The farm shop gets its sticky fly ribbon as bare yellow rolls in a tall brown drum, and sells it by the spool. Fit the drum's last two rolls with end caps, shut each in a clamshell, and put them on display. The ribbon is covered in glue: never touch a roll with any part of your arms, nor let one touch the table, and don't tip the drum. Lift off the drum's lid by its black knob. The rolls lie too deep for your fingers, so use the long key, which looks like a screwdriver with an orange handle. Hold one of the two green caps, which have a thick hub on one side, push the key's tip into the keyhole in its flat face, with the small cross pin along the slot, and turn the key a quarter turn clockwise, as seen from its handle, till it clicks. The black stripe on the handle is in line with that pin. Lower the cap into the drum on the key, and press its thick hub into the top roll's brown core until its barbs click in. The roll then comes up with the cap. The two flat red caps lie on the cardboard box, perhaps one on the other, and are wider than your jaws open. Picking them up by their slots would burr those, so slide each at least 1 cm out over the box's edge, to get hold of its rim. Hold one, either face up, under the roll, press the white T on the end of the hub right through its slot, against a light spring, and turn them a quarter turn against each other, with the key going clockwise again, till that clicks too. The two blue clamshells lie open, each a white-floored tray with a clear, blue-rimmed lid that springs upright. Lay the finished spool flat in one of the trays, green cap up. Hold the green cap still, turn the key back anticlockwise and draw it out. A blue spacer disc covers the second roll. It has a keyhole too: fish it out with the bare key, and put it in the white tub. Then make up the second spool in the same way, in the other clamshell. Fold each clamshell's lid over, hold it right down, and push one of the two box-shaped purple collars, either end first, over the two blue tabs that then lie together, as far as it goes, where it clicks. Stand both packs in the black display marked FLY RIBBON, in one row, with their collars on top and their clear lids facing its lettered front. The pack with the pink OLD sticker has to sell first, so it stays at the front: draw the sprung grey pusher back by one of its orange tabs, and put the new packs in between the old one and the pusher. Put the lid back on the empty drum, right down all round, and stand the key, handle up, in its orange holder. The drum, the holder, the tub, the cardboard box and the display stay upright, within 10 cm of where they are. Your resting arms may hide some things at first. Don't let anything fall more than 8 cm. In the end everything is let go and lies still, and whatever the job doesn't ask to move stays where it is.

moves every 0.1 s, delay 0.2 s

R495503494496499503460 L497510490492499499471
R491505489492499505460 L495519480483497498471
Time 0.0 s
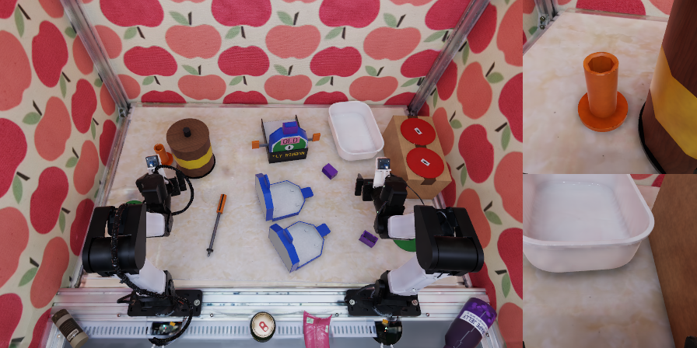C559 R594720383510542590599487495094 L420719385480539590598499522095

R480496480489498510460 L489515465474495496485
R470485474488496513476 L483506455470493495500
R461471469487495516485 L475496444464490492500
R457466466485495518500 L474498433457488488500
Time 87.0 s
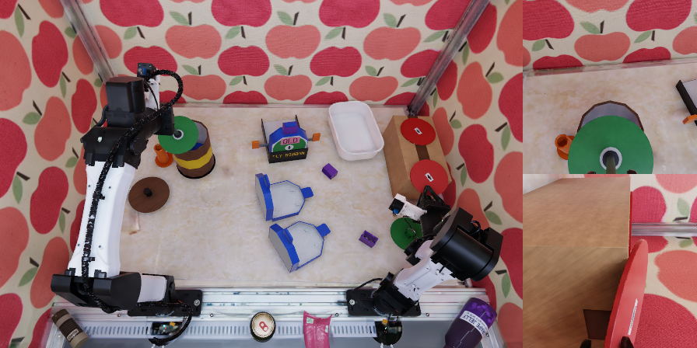C559 R627708364519511598504401511018 L441643384506555583600501492020

R501499497
R498502498
R498503499
R497504499
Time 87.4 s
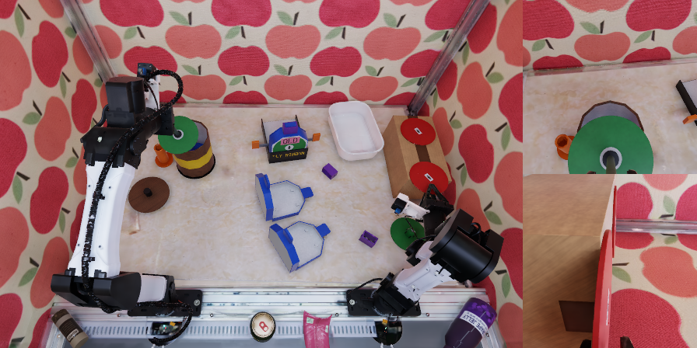C559 R628705363520507598500400507018 L441643384506555583600501492020

R497504500
R497505500
R497505500
R497505500
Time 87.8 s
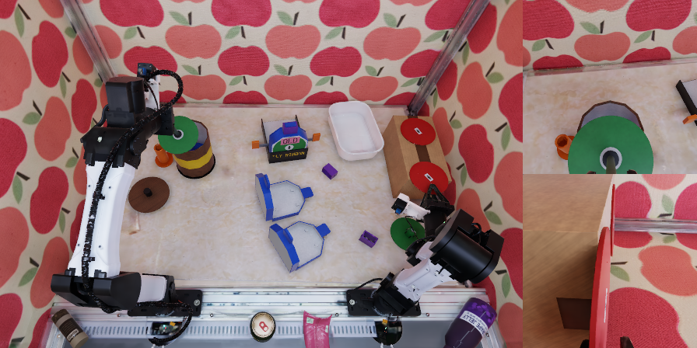C559 R628705363520506598500400506018 L441643384506555583600501492020

R498505500
R499503500
hold
hold
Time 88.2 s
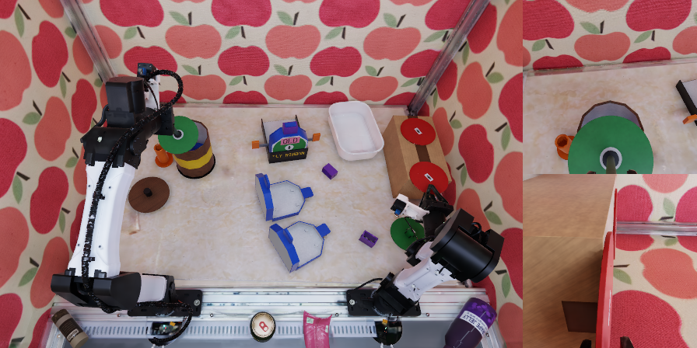C559 R627705363519507598501400507018 L441643384506555583600501492020

hold
R500501500499500500513
R500501500499500500513
R500501500499500501508
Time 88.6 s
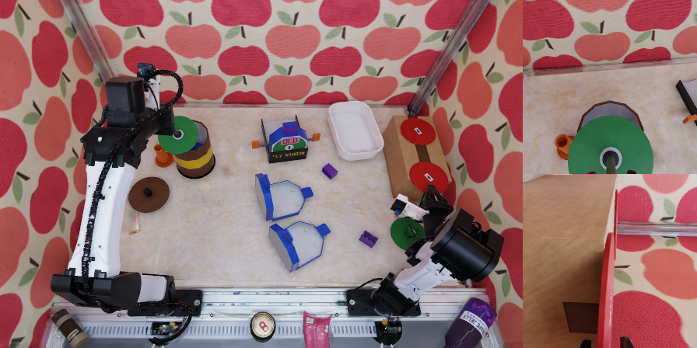C559 R627705363519507598501400507020 L441643384506555583600501492020

R499502499
R499501497
R499499496
R499498494
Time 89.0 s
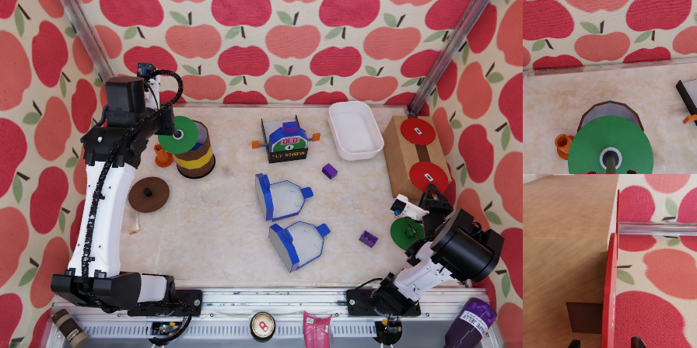C559 R627706363519508598502400508030 L441643384506555583600501492020

R498496494
R498497494
R498497495
R499498496
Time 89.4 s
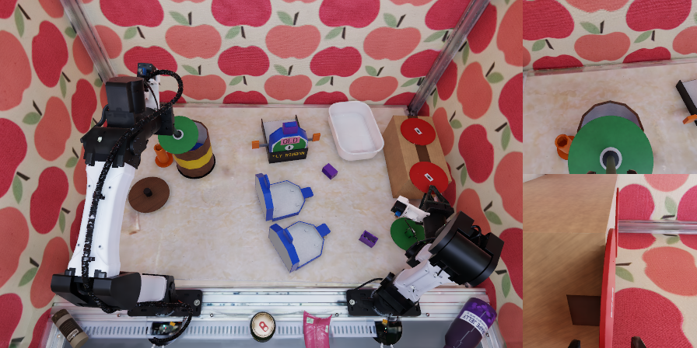C559 R627705361519508598502400508030 L441643384506555583600501492020

R499499497
hold
hold
hold
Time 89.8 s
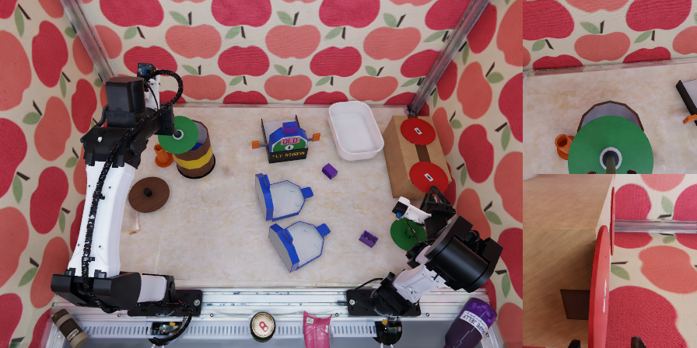C559 R627704360519507598502400507030 L441643384506555583600501492020

hold
hold
hold
hold
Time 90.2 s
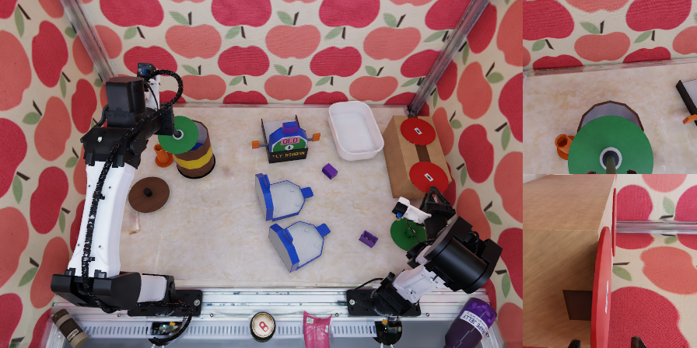C559 R627704360519508598502400508030 L441643384506555583600501492020

hold
R500500500500500499470
R500500500500500499470
R500499500500500499487
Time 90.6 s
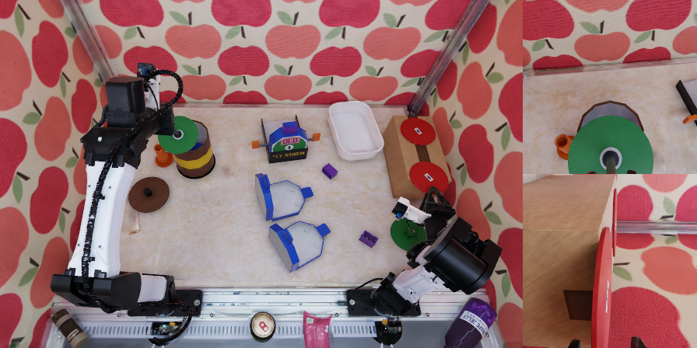C559 R627704360519508598503400508022 L441643384506555583600501492020

hold
hold
hold
hold
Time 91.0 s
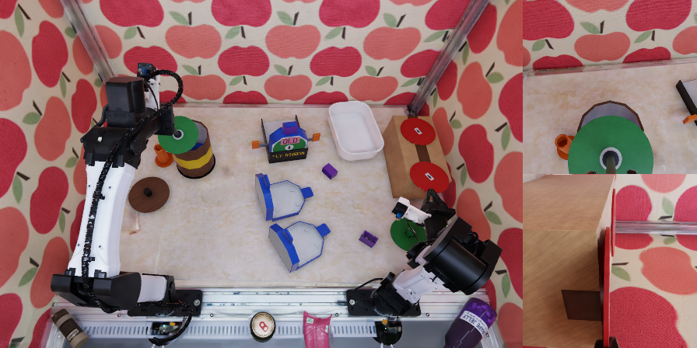C559 R627704360519508598502400508002 L441643384506555583600501492020

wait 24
R500503500499500502499 L506498498502503500490
R500504500497500503499 L512495496504506500490
R499499499497500505499 L524492488508512501490
R498494499496500507499 L535487480512518502490
R490487501498497513499 L548479470517525502490
R484480504500495518499 L555472465521529502490
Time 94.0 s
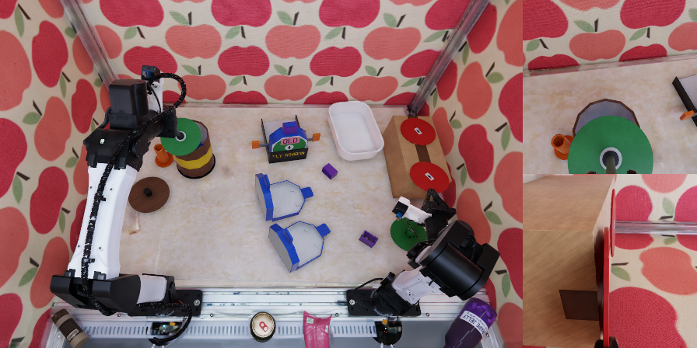C559 R626703360519509598503400509002 L444645382510555583599502487020

R468476508502489528499 L559472463524531501490
R454474512503485536499 L561473463524531501490
R444475514502482542499 L560474464524530500490
R442476513500481545499 L560472465525530499490
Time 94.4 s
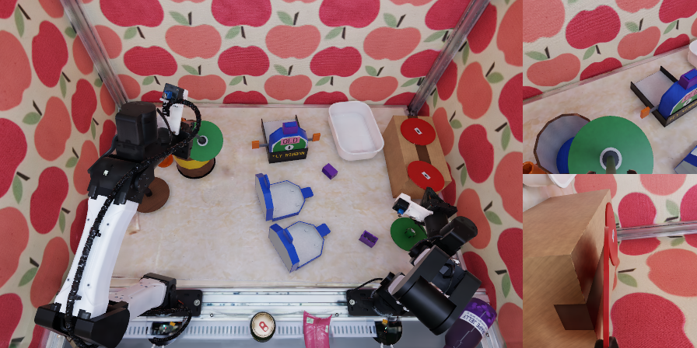C559 R621699359512514598520403511002 L460641370532543584592508461020

R442474513497482545499 L558475465526529497490
R442471513496482545499 L557477464526528496490
R441469512493483544499 L550484467523524496490
R442469512491483544499 L543487471521521495490
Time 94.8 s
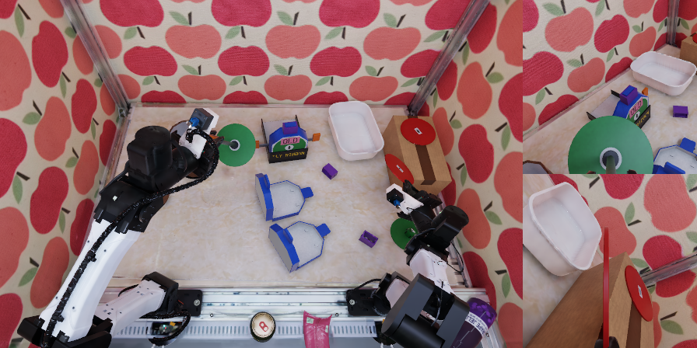C559 R603695363487517598556420521002 L479638358558528577576517437020

R442467511489484543499 L529490480517515495490
R442465512487484542499 L520490486513510496490
R442466511484484541499 L511487492510506496490
R442466512482484540499 L506486494508504496490
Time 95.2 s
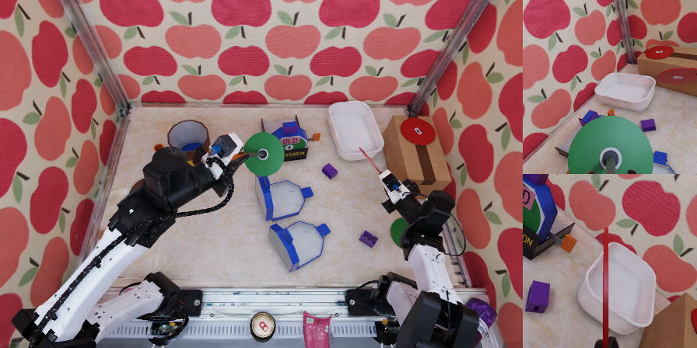C559 R584690366463519591578453542002 L491641350573519566561524425020

R442466511479484539499 L502487496506502496490
R441465511478483538499 L501489496505502497490
R440464510476483536499 L501489496505502497490
R439464509474483534499 L501489496505502497490
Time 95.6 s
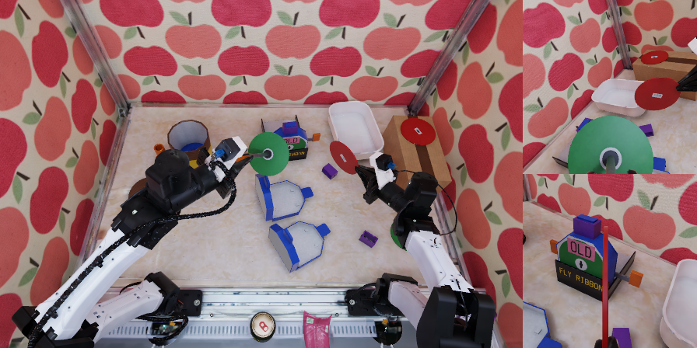C559 R565686369441521578580497561002 L493640349575517564560526424020

R439463508472483531499 L501489496505502497490
R440462508471483529499 L501491496505502497490
R446465508474485525499 L502493497504502498490
R451468506476486521499 L502497499
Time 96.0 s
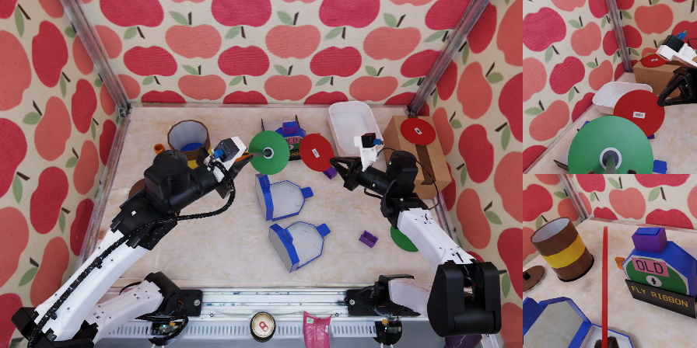C559 R547680373423522560563541565002 L493639348575514564560527424020

R463472505485489515499
R473472504493492510499
R484475502500495507499 L500502501
R489477501504496505499 L500503501
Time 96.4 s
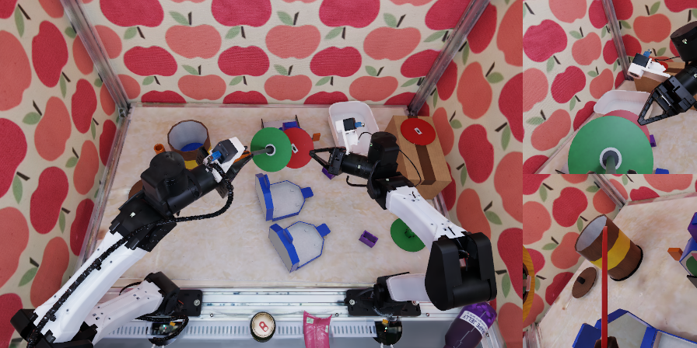C559 R533677375414522545547569555002 L493637348576511564559528424020

R492479501506496504499 L500503501
R492479501508496503499 L500503501
R492479501509496503498 L500503501
R492479501509497503499 L500502501
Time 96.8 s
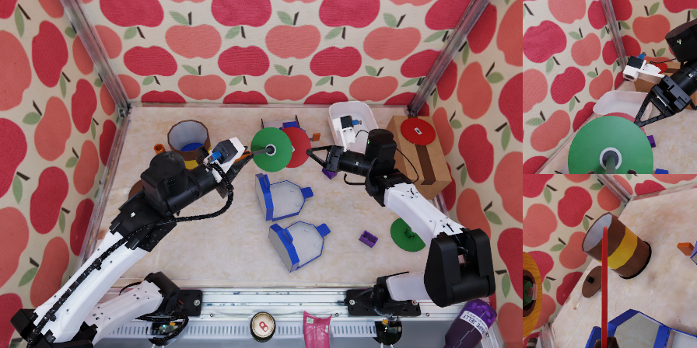C559 R532676375413522543544573552002 L493637348577511563559529424020

R494480501509497502499 L500502501
R496484502508498502499
R498488502506499501499 L500502501
R499494502504500501499 L500502501
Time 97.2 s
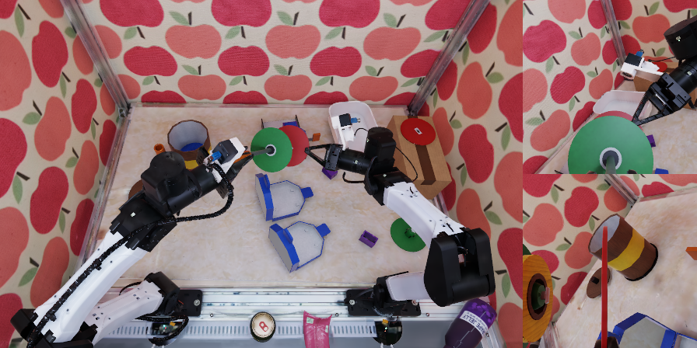C559 R530673375411520542542572555002 L494637348577511563559529424020

R500498501
hold
hold
R500503500
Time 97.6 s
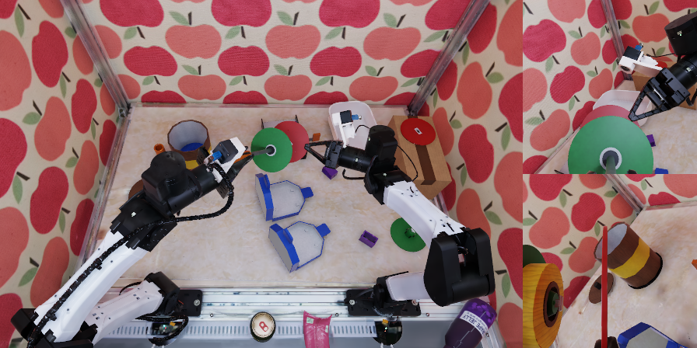C559 R530670376411516542540570559002 L494637348577511563559528424020

R500503500
R500503500
R501503500
R501503500
R501503500
R501503500
R501503500
R501503500
R501503500
R501503500
R501503500
R499502500501499500498 L500499501
R497500500503498500499 L500499501500499499490
R494499500506496501499 L501500503
R490499499509494502499 L502500504
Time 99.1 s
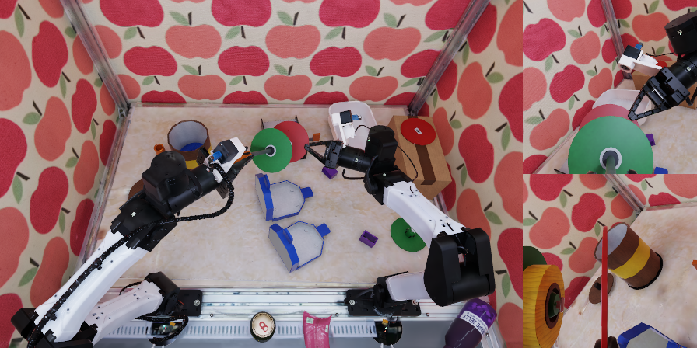C559 R530670376411516542540570559002 L494638348577512563559528424020

R486502498511492503498 L504502505500500498490
R485502496512491503499 L504502505
R486500496512491502499 L504500504501500496490
R489497496510492502498 L503496504502500496490
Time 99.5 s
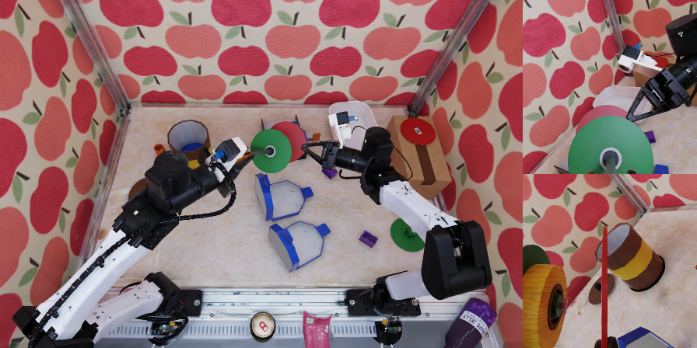C559 R527673377409513540538568563002 L494640349576513564559528424020

R490496495509493502499 L503493503502500496490
R490497495508494501499 L503492503502499496490
R492498493505496501499 L502493503502499496490
R494498493503497500499 L502494502502500496490
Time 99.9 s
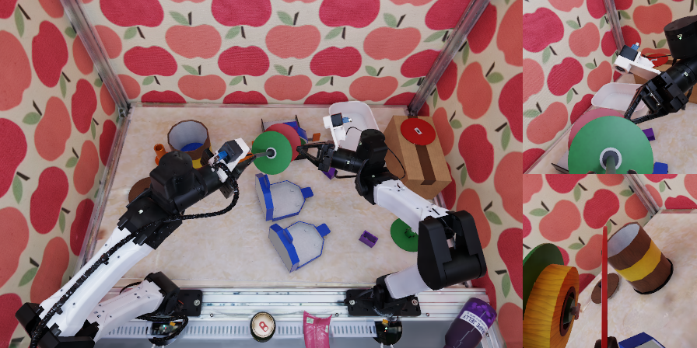C559 R524674377407510535533565569002 L495642350576514564559527424020

R496497493502498500498 L502495502502500497490
R497494494503498500498 L501494501502500497490
R498494494503498500499 L501493500502500497490
R499494495503499500498 L501492500502500497490
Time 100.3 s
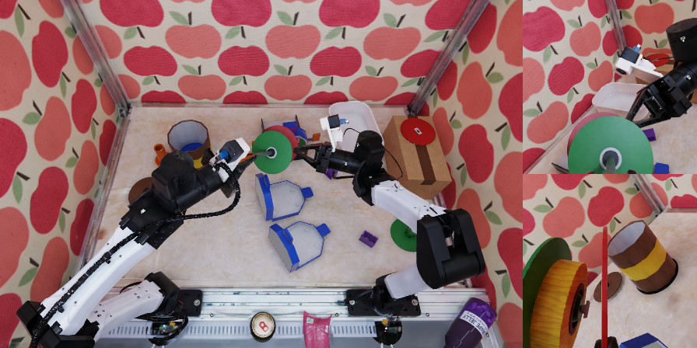C559 R523674376406509534531564570002 L495643351575514564560527424020

R499494495503499500499 L501492500502500497490
R499494495503499500498 L501492500502500497490
R499494495503499500499 L501492500502501497490
R499494496503499500498 L501494500
R500493496503499500498 L501496499
R500494497 L501499499
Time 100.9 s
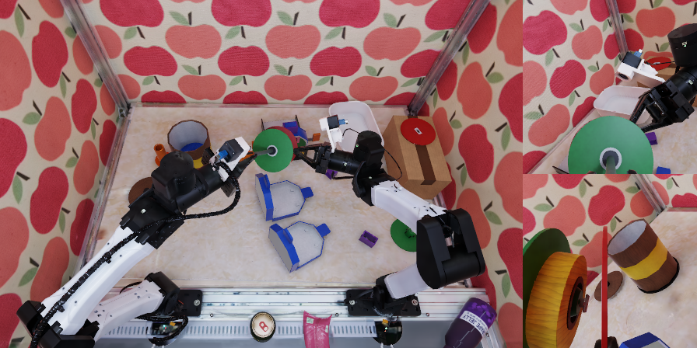C559 R522674375406509533531564570002 L495641351575512565560527425020

R500496498
hold
hold
hold
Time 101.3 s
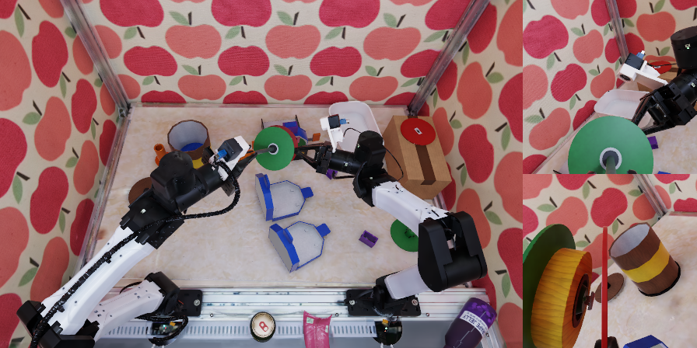C559 R523673374406508533531562572002 L495641351576510565560527425020

hold
hold
hold
hold
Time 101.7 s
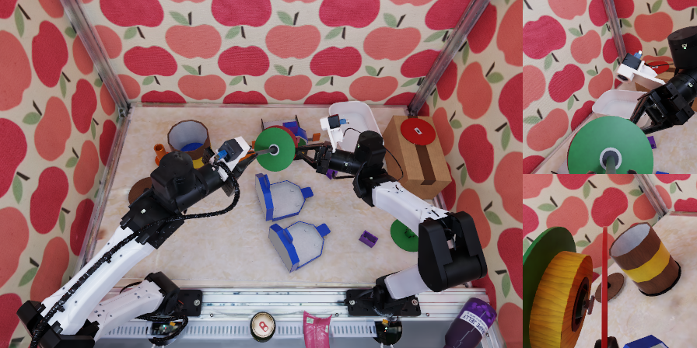C559 R522673374406508533531562573002 L496641350576510564560527424020

hold
R499500499
R499500498498500500498
R498499496
R499497495
R499495494
R499495494
R500496496
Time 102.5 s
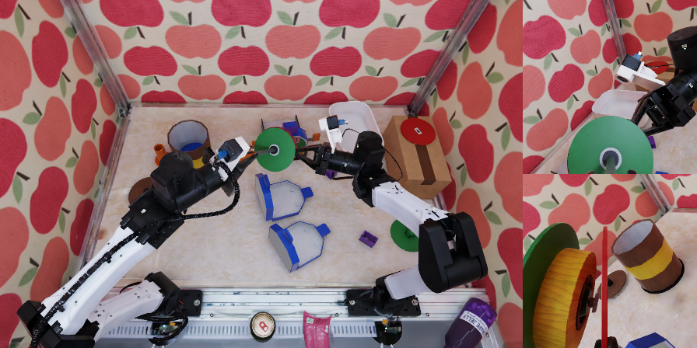C559 R522672373406509532530562572002 L496641350576510564560527424020

R501497497500500500498
R502496497
R502495497
R503494498
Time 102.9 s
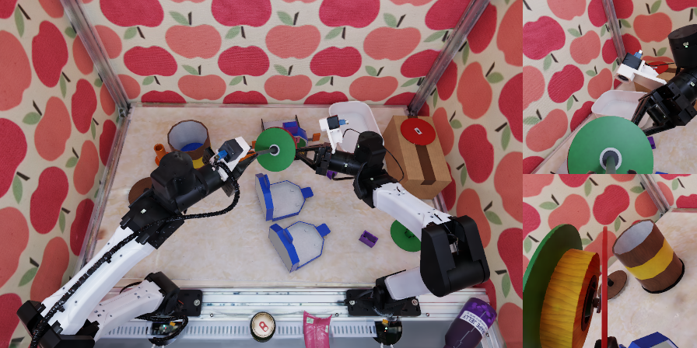C559 R522672372406509532531563572002 L496641350576510564559527424020

R504494498
R504493499
R504492498
R504491498
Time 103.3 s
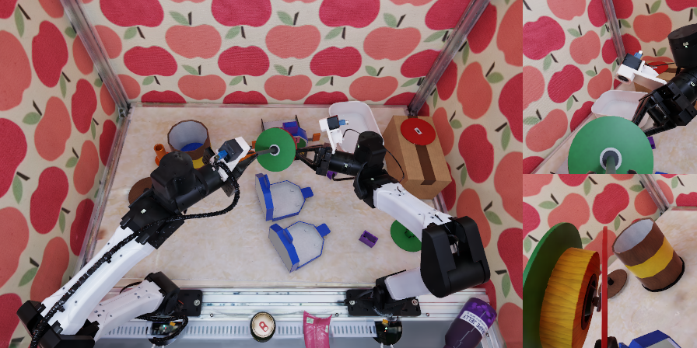C559 R522672372406510532531563571002 L496641350577510564559527424020

R505490499
R504490499
R503491499
R501491499503499501499
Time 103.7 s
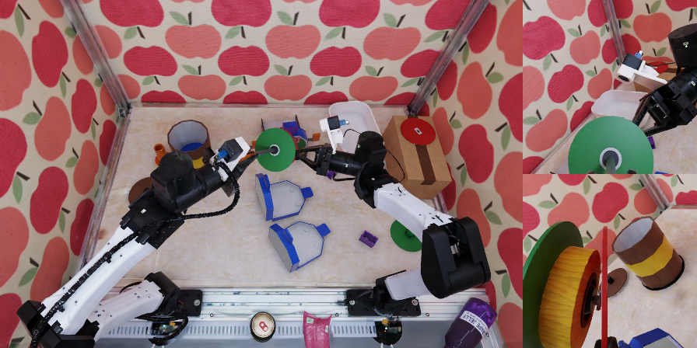C559 R522672372406510532531564571002 L496641350577510564559527424020

R501492498
R500493498
R500494498
R500494498
R500495497502499500498
R499495498
R499495498
R500493498503501502499
R501492497504503503499
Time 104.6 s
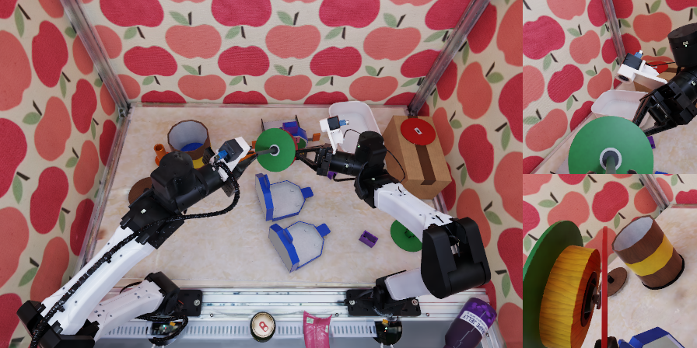C559 R522672372406511532531564571002 L496641350577511563559527424020

R502492497505504504498
R503491497505505505498
R503490498506505506498
R504489498506506506498
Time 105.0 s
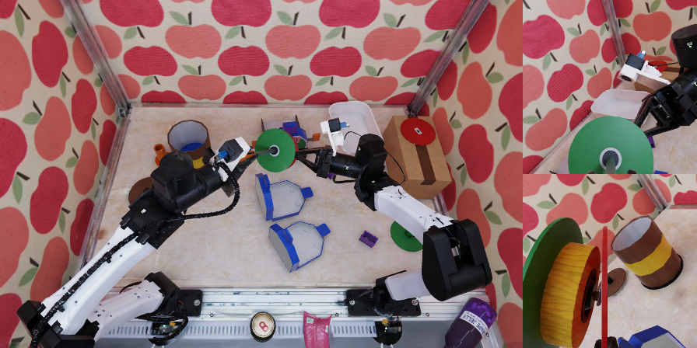C559 R523673371406510534532564570002 L496641350577511563559527424020

R504491497505505505499
R503493495504504504499
R501495496501500501499
R499496496499497498498
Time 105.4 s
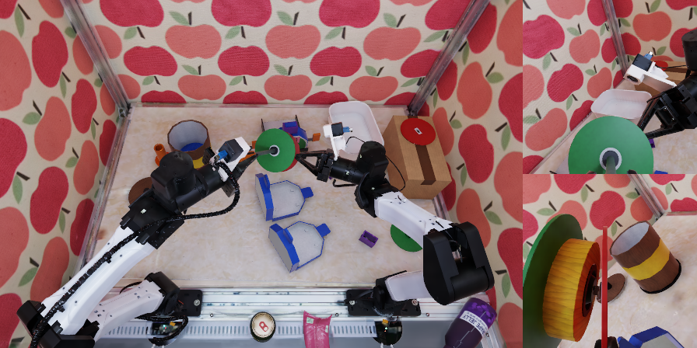C559 R524674370408507538533564570002 L496641350577511563559527424020

R499495497498494496499
R499492499497493495498
R500490500498493495499
R499490498498492495498
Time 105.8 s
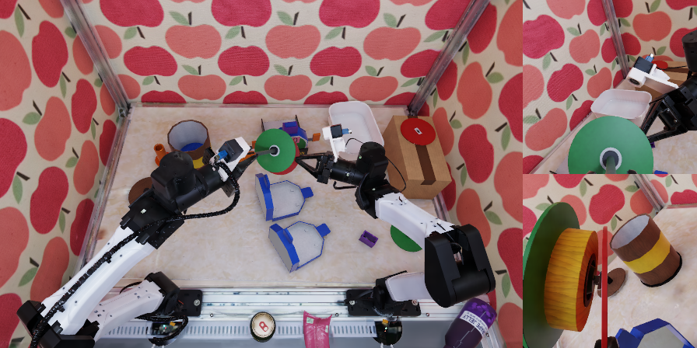C559 R523675369407510535533565568002 L496641350576511564559527424020

R499489500499492495499
R499487502499492496498
R499485502502496500498
R498486502503499503499
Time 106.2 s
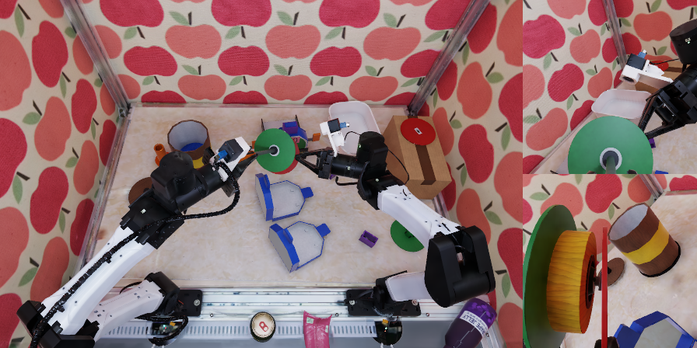C559 R523673370407517532535566567002 L496641350576510564560527424020

R499488500504502505498
R500488500505504506498
R499490497505504505498
R499491496505504505498
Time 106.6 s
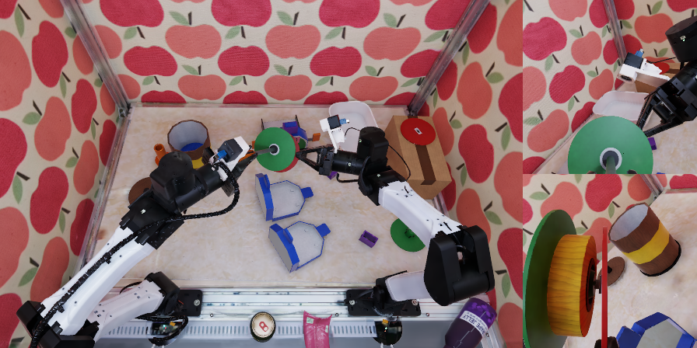C559 R524672370407517531535567566002 L496640350576510564560527425020

R498490497505503504499
R499490498504502503498
R499488499504501503498
R499489499505500503499
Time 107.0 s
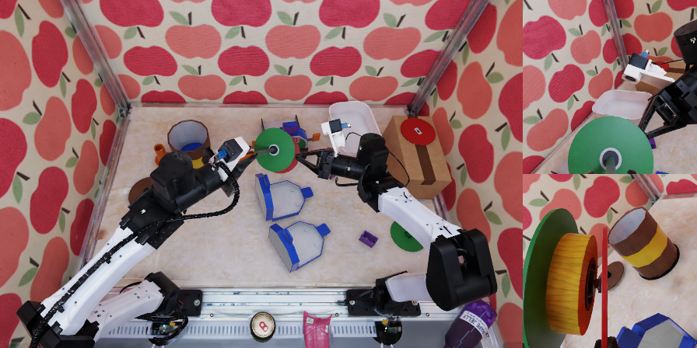C559 R524673369408515535536567565002 L496641350576510564560527424020

R499489498505500503498
R499489498505500502498
R499489499504500502498
R499489499504499502498
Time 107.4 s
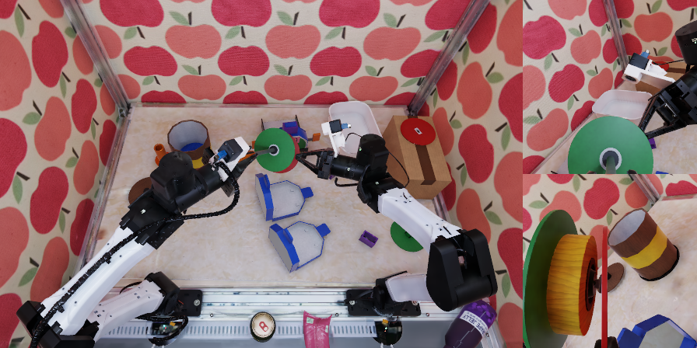C559 R524673369408515536536567565002 L496641350576510564560527424020

R498491498504499502498
R498492498504499501498
R498493498503498501498 L500503500
R498494497502498501499 L500503500
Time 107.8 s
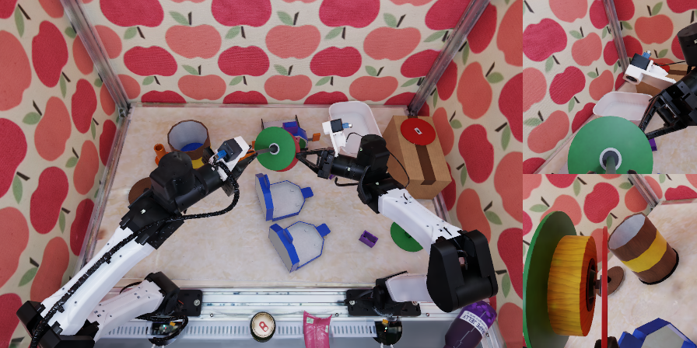C559 R524672370408514537536567565002 L496640350576509564560527425020

R498495497502498501498 L500504500
R498495497 L500504500
R498495497 L500504500
R499495498 L500504500
R499495498 L500504500
R498496497 L500504500
R499496498 L500504500
R499496498 L500504500
R499496498 L500504500
R499496498 L500504500
R499497498 L500504500
R499497498 L500504500
R499497498 L500504500
R499497498 L500503500
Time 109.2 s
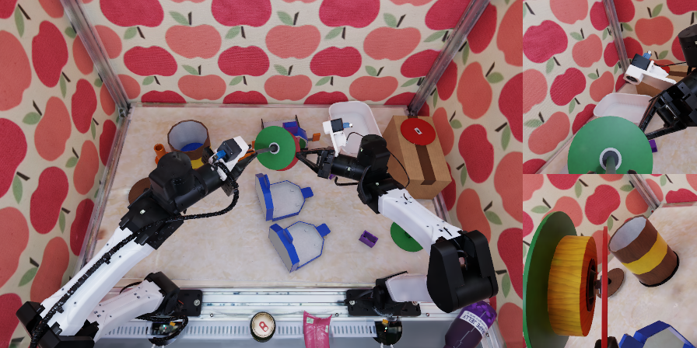C559 R524671370408513537536566566002 L496639350576509564560527425020

R499497499 L500502500
R500498500 L500503501
R500498500 L501503501
R500498500502500500499 L501503501
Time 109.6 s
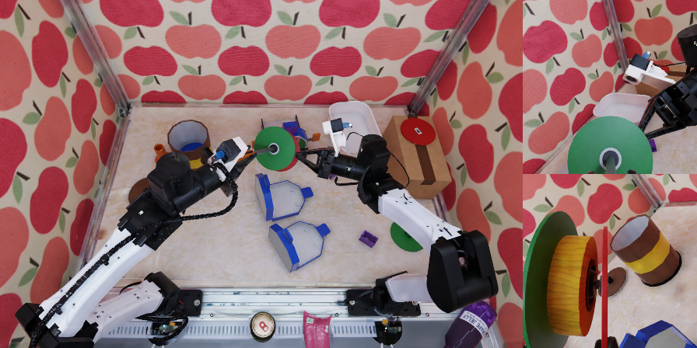C559 R523671369408512536535566566002 L495639350576509564560527425020

R500497501503499500499 L501502501
R501499503504499500499 L500502501
R501501506505498501499 L500502501
R502504508505498501499 L501503501
R502507510504498501499 L501504501
R502511511503498500499 L501506501
R502512510 L501506501
R501512511 L501506501
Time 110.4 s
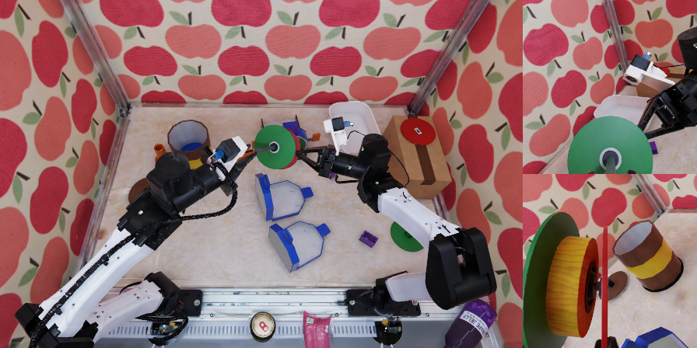C559 R524670370407509535533564570002 L495638350577508564560528425020

R499511512501499499499 L501505501
R499512512 L500504501
R499511512 L500503501
R500509511
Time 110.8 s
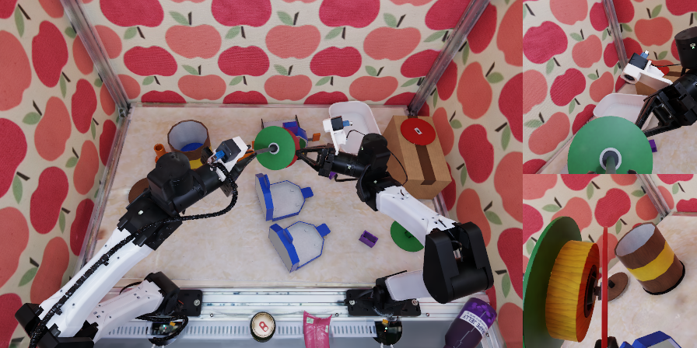C559 R523670371406508533531562573002 L495639350576509564560527425020

R500508510
R501508509497501499499
R501510510496502499499 L500498500
R501510510496502499499 L500498500
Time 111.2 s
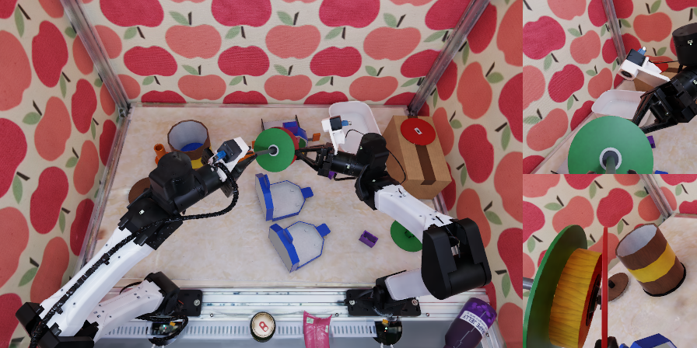C559 R523671371406507532530560574002 L495640350576511564559527424020

R501510510496502499499 L500497500
R501509509496502499499 L500497500
R502507508497503499499 L500495499
R503506506497503499499 L500495498
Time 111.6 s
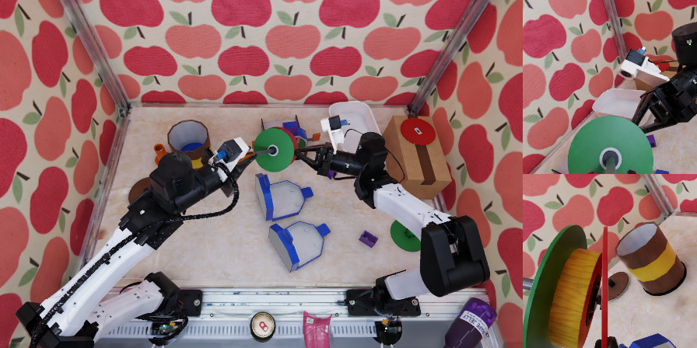C559 R522671372405507531529561574002 L495641350576511564560527425020

R503506506497503499499 L501495498
R503506505497503499499 L501495498
R503506505497503499499 L501495498
R503506504497503499499 L500495499
